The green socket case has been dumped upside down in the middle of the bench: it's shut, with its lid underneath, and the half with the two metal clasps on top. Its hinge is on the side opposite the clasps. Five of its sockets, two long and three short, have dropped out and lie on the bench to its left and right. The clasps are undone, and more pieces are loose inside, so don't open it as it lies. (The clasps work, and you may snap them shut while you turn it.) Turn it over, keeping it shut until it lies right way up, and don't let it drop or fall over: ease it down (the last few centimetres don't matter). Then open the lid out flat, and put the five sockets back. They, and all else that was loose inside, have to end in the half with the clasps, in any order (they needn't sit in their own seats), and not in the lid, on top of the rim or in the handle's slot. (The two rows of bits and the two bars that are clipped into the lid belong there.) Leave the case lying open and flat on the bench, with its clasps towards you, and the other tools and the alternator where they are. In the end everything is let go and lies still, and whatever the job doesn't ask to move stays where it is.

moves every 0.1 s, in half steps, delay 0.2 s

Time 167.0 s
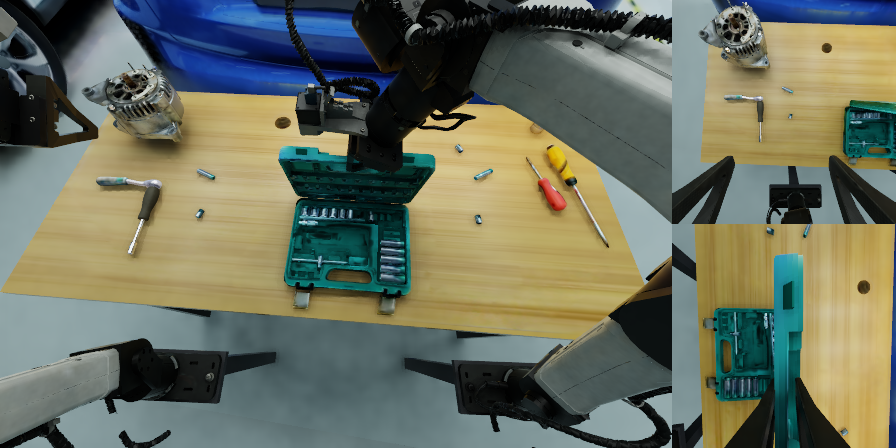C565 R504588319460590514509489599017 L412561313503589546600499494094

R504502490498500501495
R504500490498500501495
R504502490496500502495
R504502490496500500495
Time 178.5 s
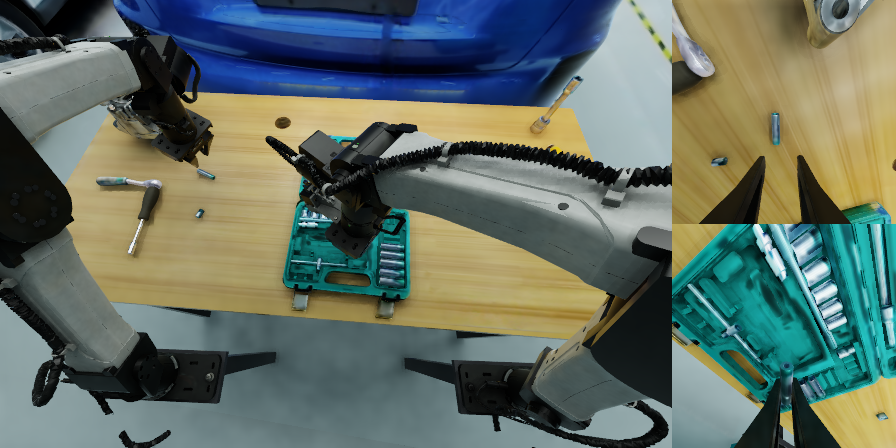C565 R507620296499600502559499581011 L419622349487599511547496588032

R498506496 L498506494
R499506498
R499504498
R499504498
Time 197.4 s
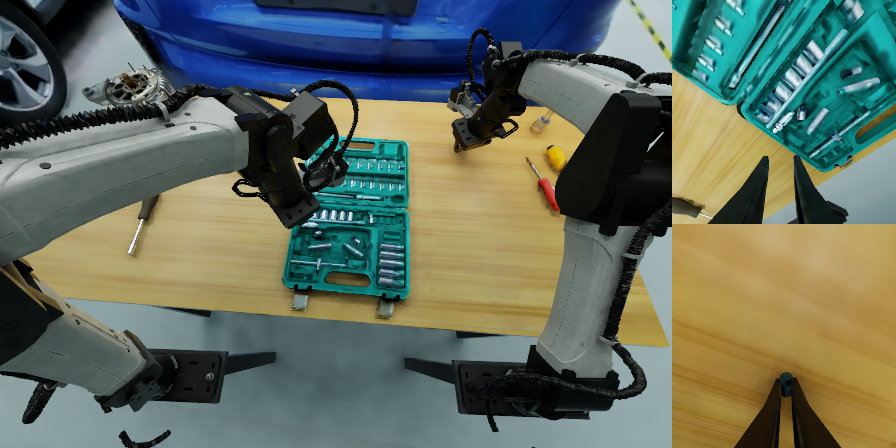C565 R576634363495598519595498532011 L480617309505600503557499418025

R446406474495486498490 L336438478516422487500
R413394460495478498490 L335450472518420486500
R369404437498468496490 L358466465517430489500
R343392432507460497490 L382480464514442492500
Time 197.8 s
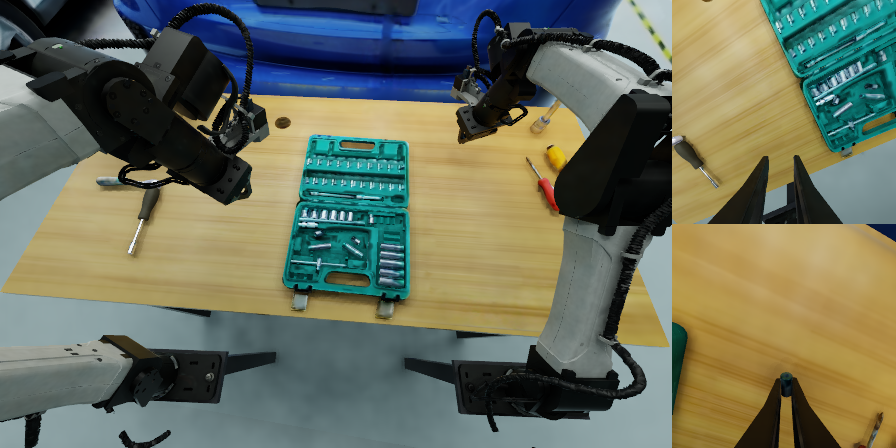C565 R574627363495598518594499533011 L454597313513597522586501449025

R343400417513456499490 L429496473507464497500
R354422406513458499490 L461508483503480501500
R370456393508460499490 L481510490501490502500
R376476391509460501490 L484510492499494503500
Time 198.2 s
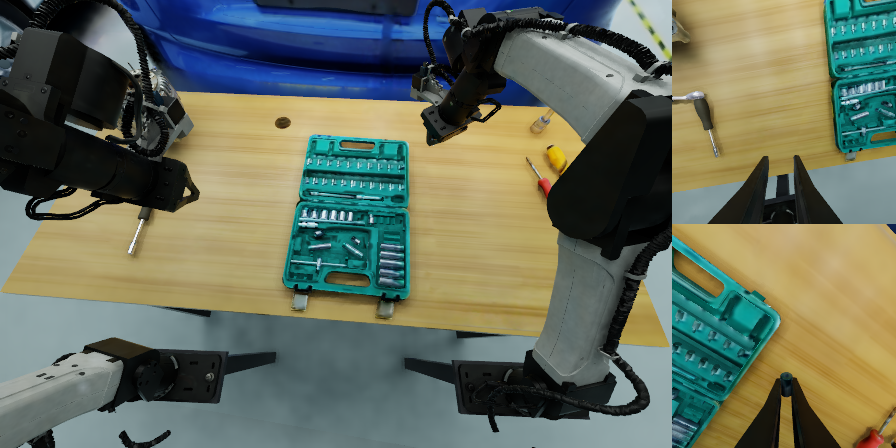C565 R549616352491598516585499553011 L438592308511594533597498474025

R379484387510460503490 L484508493502494504500
R382484386512462504490 L484506493
R384486383515464505490 L485504495
R387492382513466506490 L489496500
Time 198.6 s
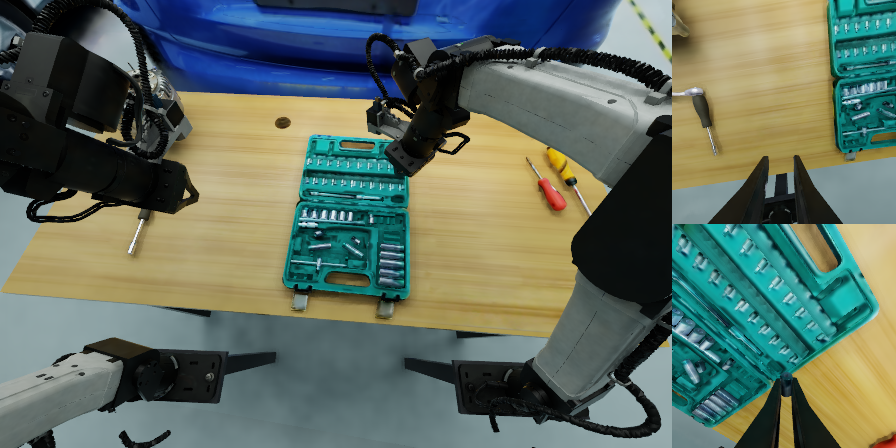C565 R532616333490599511573500568011 L438592308510594532597498476025

R393502379511470506490 L494496502
R397510380510476504490 L497498503
R416510394508482503490 L500500504
R432508413507486501490 L500500504
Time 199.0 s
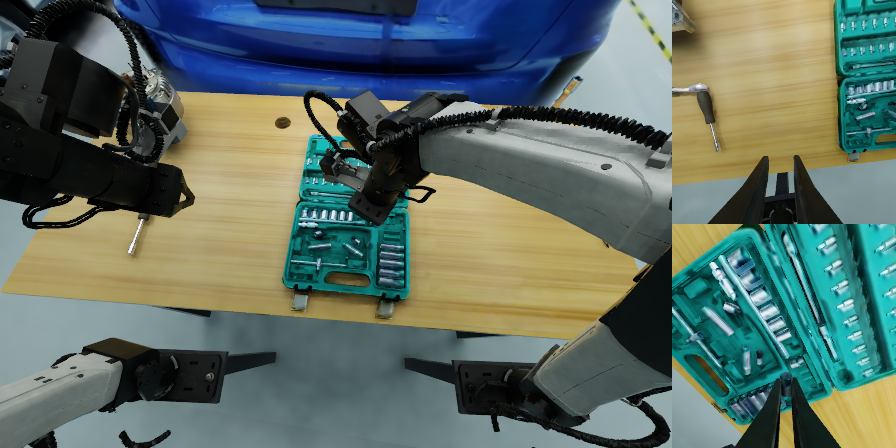C565 R511619308487599508552500585011 L436593307508594532597499478025

R461494457508496503490 L502500504
R485484489510504504490 L502500504
R497480508510508504490
R502478510510508503490
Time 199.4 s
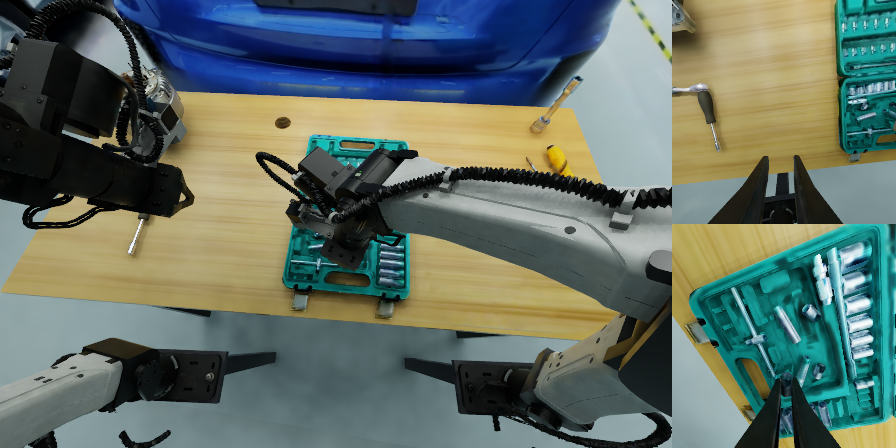C565 R501624293486599505541501591011 L436593307508594533598500478025

R501478508510508503490
R503478507510506503490
R502480506507506501490
R502488504
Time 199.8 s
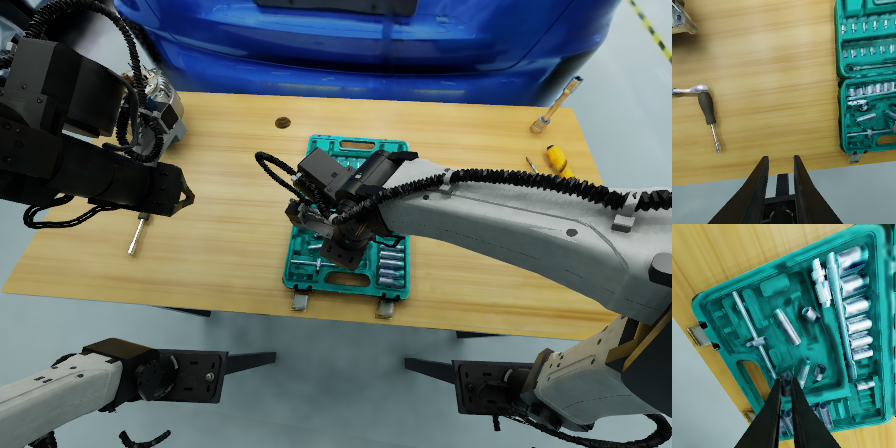C565 R500623293485599506543501590011 L436593307508594533598500478025

hold
hold
hold
hold
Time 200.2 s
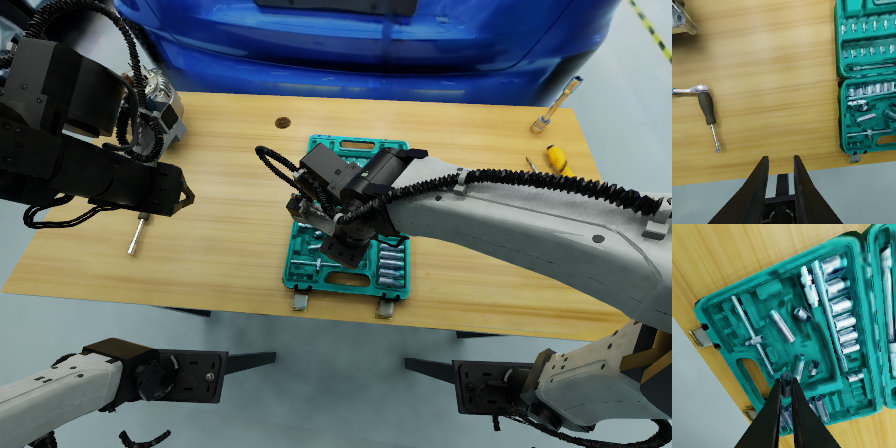C565 R501621294485598509545499589011 L436593307508594533598500478025

hold
R493516505501498502490
R488532507503498503490
R490550506
R493564503
R496562500
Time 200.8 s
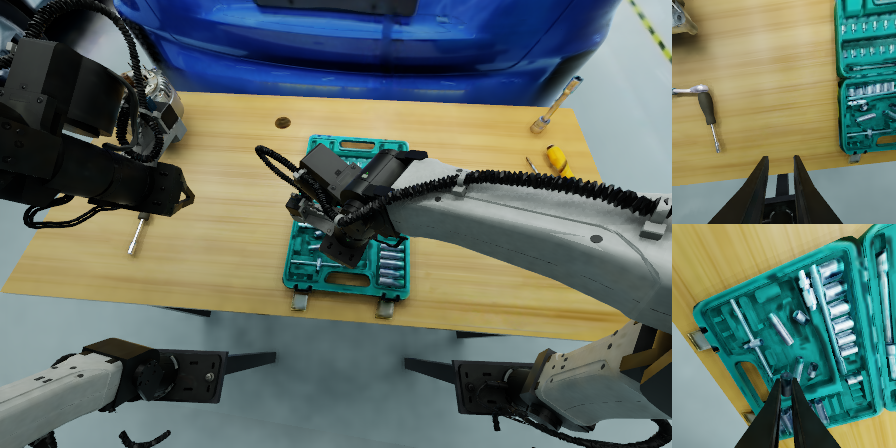C565 R500622295483598511546498589011 L436593307508594533598500478025

R496556500497498497490
R497548499
R498542496
R502538495496498495516
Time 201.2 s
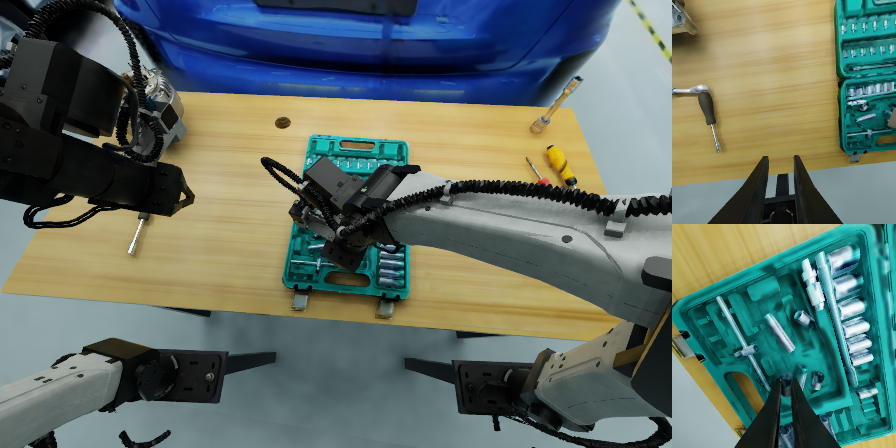C565 R500627295483598511546498589011 L436593307508594533598500478025

R503534492495498493516
R503524492493500494513
R505516491493500494500
R515486494493504492500
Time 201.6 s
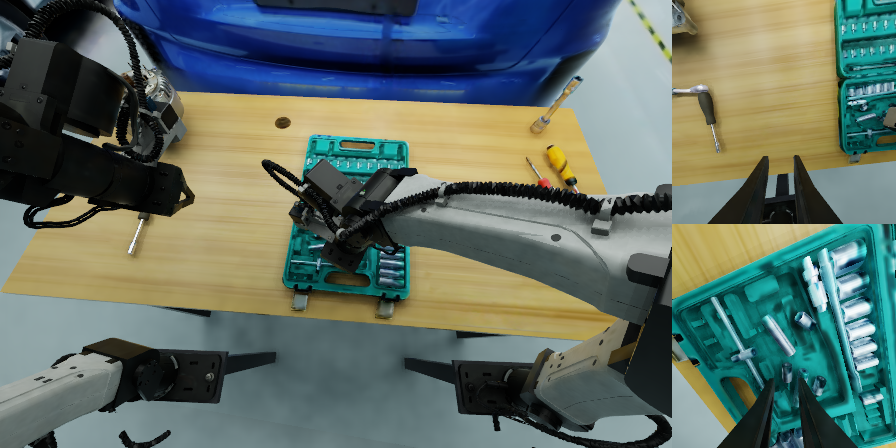C565 R500629295483598512546498589025 L436593307508594533598500478025

R522456495494508490500
R549416504497524493500
R574382511501538497500
R609368514505556502500
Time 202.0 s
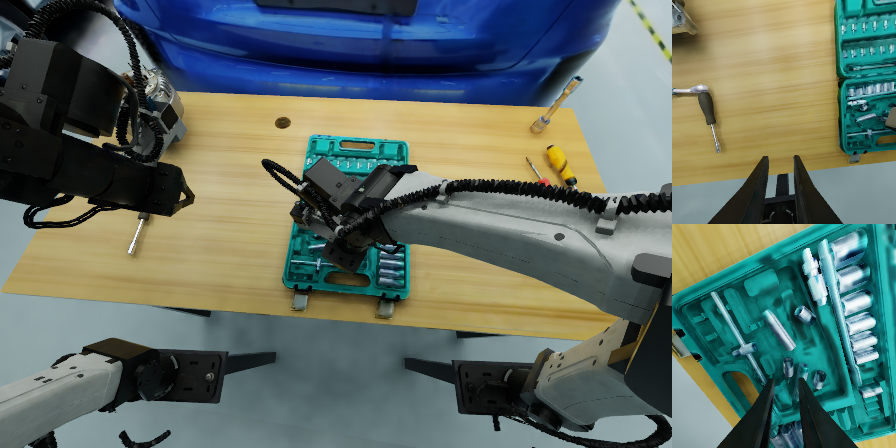C565 R501627294485598510547498588025 L436593307508594533598500478025

R626370514508566503500
R641394501508576503500
R650418487505580502500
R658446470503584503500
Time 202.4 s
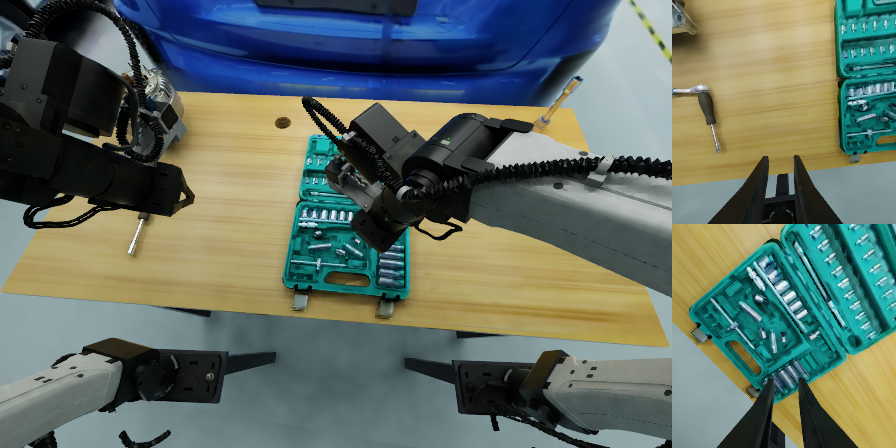C565 R516605298484596521570496571025 L436593307508594533598500478025

R659460461503586503500
R633478461502574504500
R605490466502560504500
R563504479498538501500
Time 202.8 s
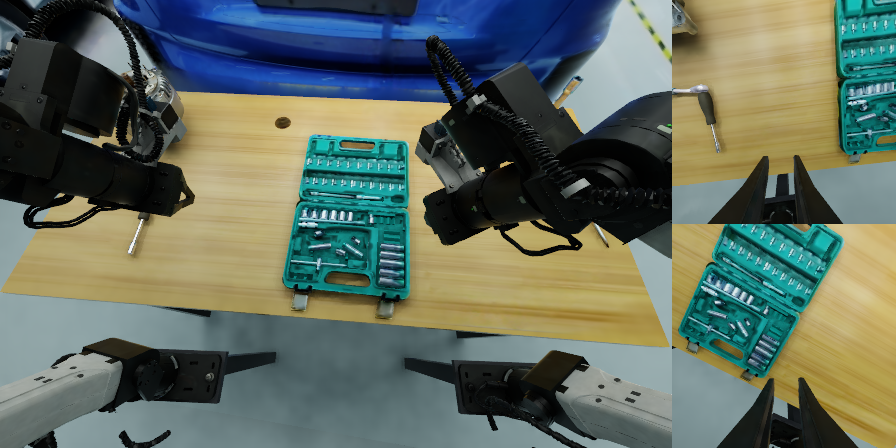C565 R539592295489594533593498536025 L436593307508594533598500478025

R532512487495520498500
R513514495494508496500
R509514496494504496500
R509514496494504496500
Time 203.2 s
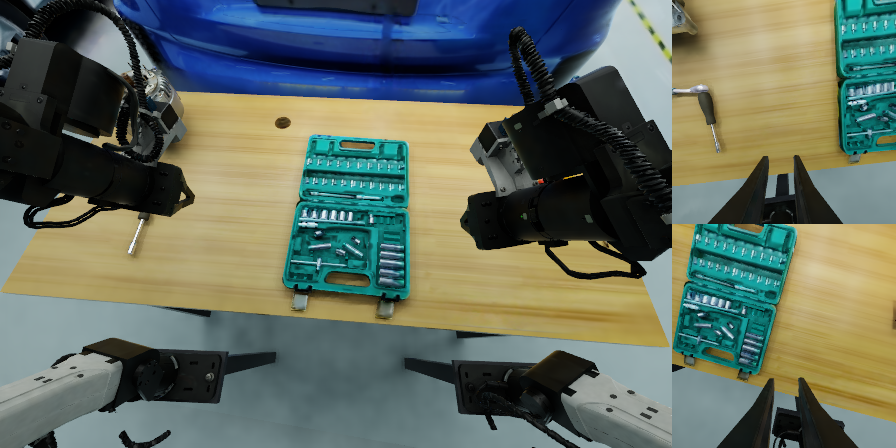C565 R549590292493593537599500517025 L436593307508594533598500478025

R509514496496504495500
R507512497496502495500
R504508498
R502504499
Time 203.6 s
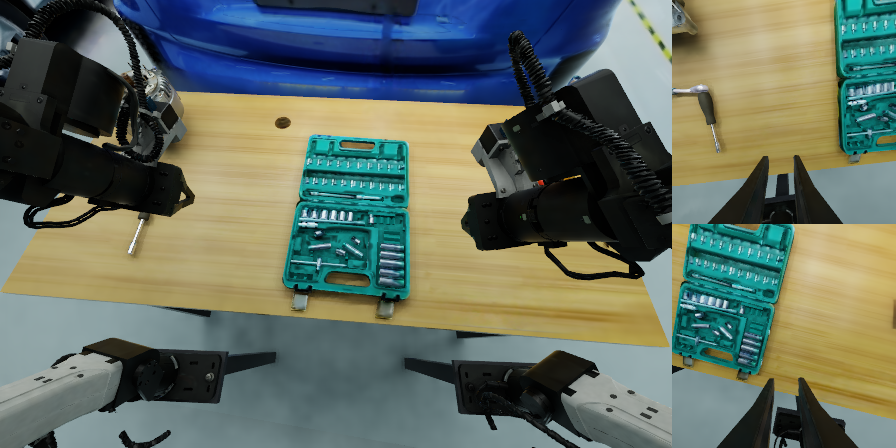C565 R549591292494593536599500515025 L436593307508594533598500478025

hold
hold
hold
hold
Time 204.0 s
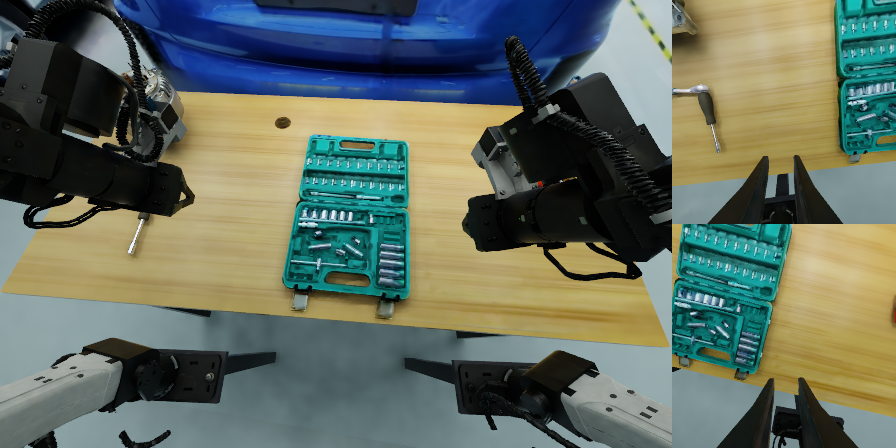C565 R550592291496594535599499515025 L436593307508594533598500478025

hold
hold
hold
hold
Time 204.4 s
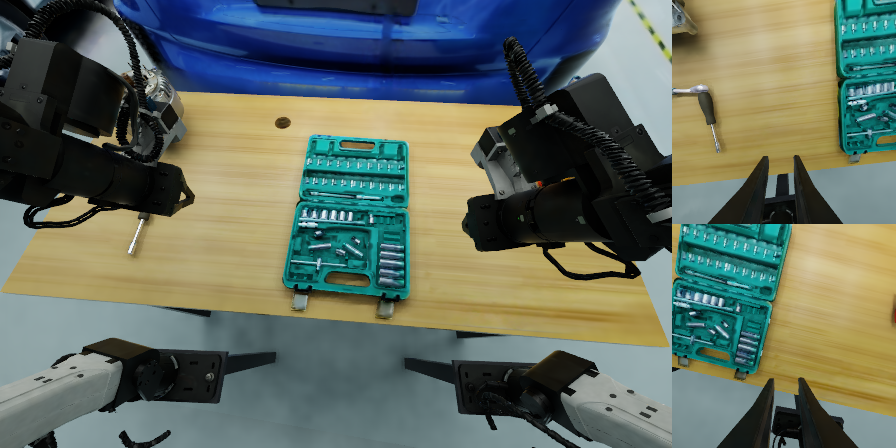C565 R550592291496594535599499515025 L436593307508594533598500478025

hold
hold
hold
hold
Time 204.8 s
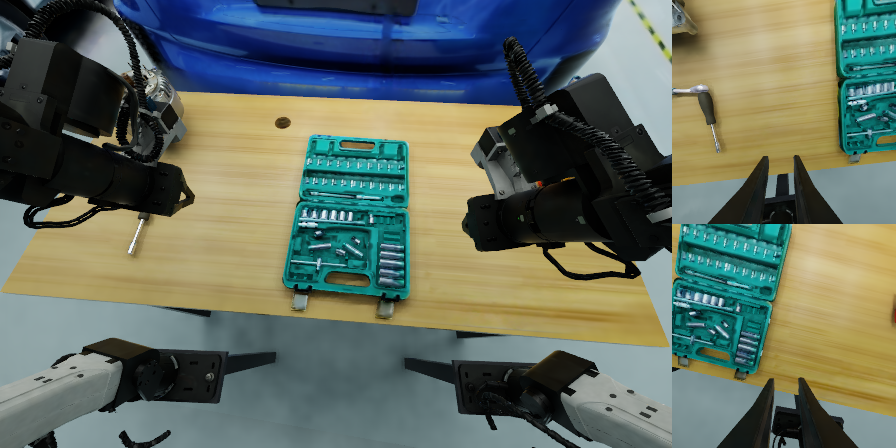C565 R550592291496594535599499515025 L436593307508594533598500478025

hold
hold
hold
hold
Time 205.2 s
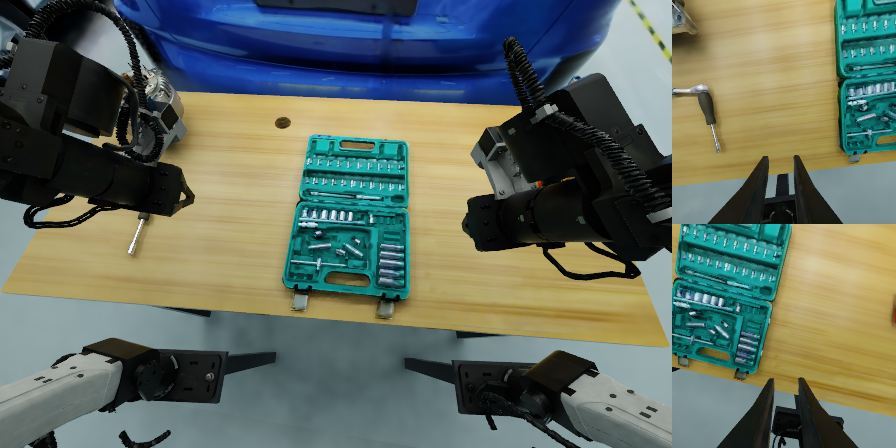C565 R550592291496594535599499515025 L436593307508594533598500478025

done
